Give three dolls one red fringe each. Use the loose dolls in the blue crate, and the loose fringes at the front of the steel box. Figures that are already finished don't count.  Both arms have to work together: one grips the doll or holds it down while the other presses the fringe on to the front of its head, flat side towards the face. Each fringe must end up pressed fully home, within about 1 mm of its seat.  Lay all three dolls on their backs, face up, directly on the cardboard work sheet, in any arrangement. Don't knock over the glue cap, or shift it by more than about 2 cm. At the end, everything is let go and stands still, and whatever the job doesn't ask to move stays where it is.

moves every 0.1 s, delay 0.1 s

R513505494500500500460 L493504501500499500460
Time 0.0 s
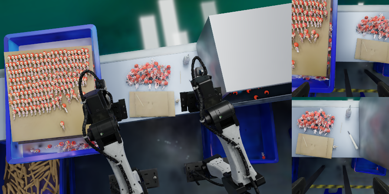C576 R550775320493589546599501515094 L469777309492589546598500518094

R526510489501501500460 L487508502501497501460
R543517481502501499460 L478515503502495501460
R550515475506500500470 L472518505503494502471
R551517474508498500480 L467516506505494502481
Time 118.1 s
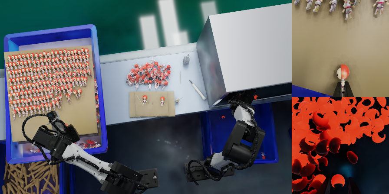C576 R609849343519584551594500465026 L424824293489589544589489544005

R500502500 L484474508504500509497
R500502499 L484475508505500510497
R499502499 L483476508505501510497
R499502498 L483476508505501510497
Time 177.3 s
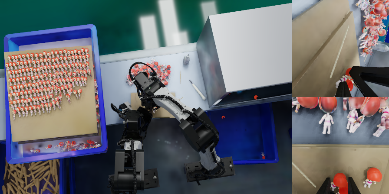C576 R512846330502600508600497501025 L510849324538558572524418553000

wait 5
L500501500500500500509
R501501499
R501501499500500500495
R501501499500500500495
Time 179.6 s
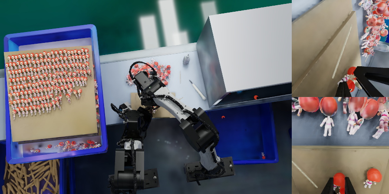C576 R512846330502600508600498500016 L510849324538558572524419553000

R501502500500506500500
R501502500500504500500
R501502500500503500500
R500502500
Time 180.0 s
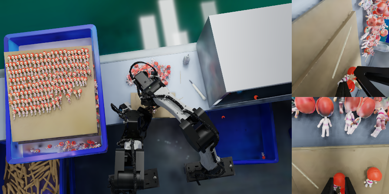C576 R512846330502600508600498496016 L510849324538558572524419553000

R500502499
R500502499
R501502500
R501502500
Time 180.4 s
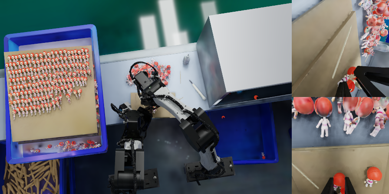C576 R512846330502600508600498494016 L510849324538558572524419553000

R501502500
R501502499
R501502499
R500502499
R500502499
R501502500
R501502500499500499514 L500501500500500500506
R501502500499500499509
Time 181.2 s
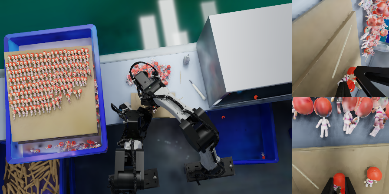C576 R512846330502600508600498494019 L510849324538558572524419553000

hold
hold
hold
hold
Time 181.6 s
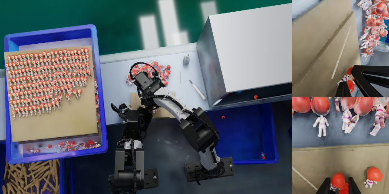C576 R513847330503600508600498494026 L510849324538558572524418553000

R499498501
R498494501501499501500
R498491501502498501500
R499485502503496501500
R499479502505494502500
R499474502506491503500 L500498499
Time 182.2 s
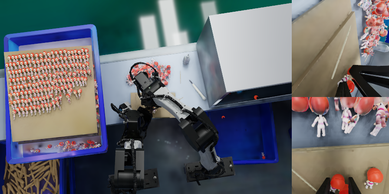C576 R513847329503600507600497494026 L510849324538558572524418553000

R499470502507490503500 L500497499501499500500
R499468502507490503500 L500496499
R500472500506491502500 L500495499
R502473499506490502500 L499489499503499499500
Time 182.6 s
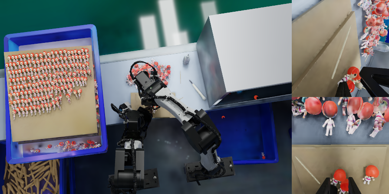C576 R512843330500599511600500500026 L510849324538558572524418553000

R502472498506489501500 L499483499505499499500
R502474498506491501500 L499483500505499499500
R503479498505493501500 L500486502504499499500
R503484498504495500500 L500492502
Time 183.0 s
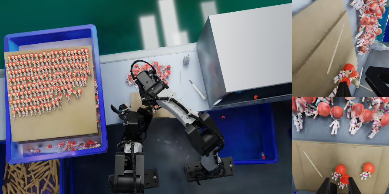C576 R512839331498599513600501506026 L510847324538555574524417550000

R503487497503496500500 L499494501
R503487497503497500500 L499494501
R503487497503497500500 L499494501
R502488498503497500500 L499494501
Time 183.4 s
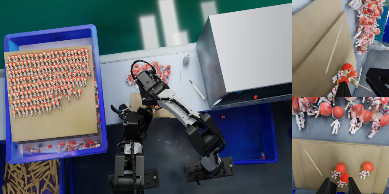C576 R512838330497599514600502507026 L510846324538555574524417550000

R501492499503498499500 L500495501
R501497500 L500498501
R502502500
R502502500
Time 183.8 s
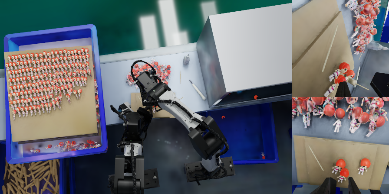C576 R512835330497599517599501510026 L510845324538554575523416549000

R501502501
hold
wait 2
R504486500498500500505 L498491496501500500490
R508471500497500500500 L496483492
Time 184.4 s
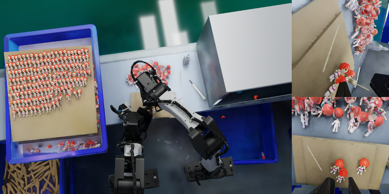C576 R513835330498599517599500510026 L510845324538555575523416550000

R515456499495500501500 L493472483501500500530
R520446499494500502500 L491470474499501500530
R528446494492500502500 L488476467496501500520
R531450489491500501500 L491483462493503500500
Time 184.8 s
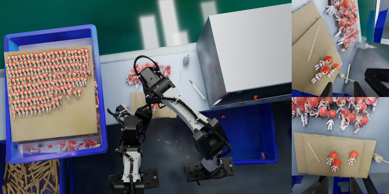C576 R518822331499599513600499509030 L506831320535548581521412543030

R522468487492499501500 L497497470491504500500
R511482488493498501500 L502503481491505500500
R502491490495498502500 L505506490493505499500
R498493495497499503500 L504502496496504499500
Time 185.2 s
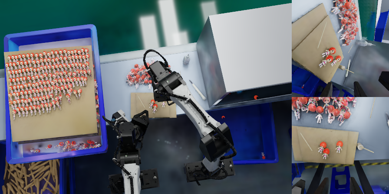C576 R524816329502600509600497510030 L505830313535553577522415548030

R496493498498500504500 L503497500499504499500
R495493500499500504500 L502494502501504500500
R496494500500500504500 L502494502502503500500
R498497501 L501496502
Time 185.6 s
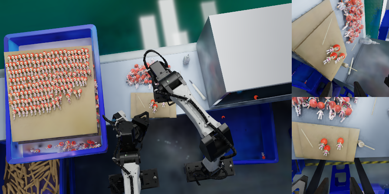C576 R524815328500600507599499511030 L505831312537555575522416550030

hold
hold
hold
L500498501
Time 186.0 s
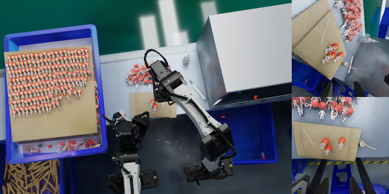C576 R524814328499600506599501510030 L506831312538554575523416549030

L499498501
L499498501
L500498501
hold
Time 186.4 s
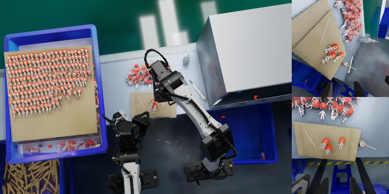C576 R524814328498600506599501510030 L506830312538554575523416549030

hold
hold
hold
hold
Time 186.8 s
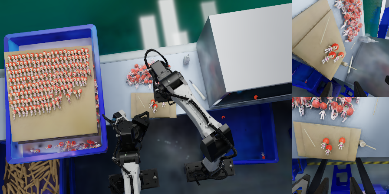C576 R524814328498600506599501510030 L506830312538554575523416549030

hold
hold
hold
L498499501
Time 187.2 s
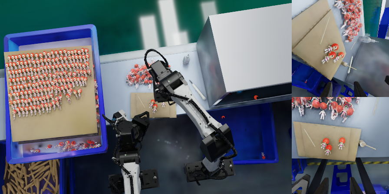C576 R524814328498600506599501510030 L506830312538554575523416549030

hold
hold
hold
hold
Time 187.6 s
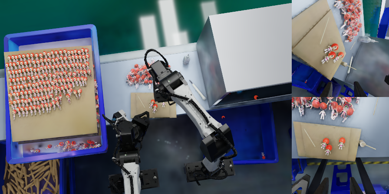C576 R524814328498600506599501510030 L506830312538554575523416549030

done
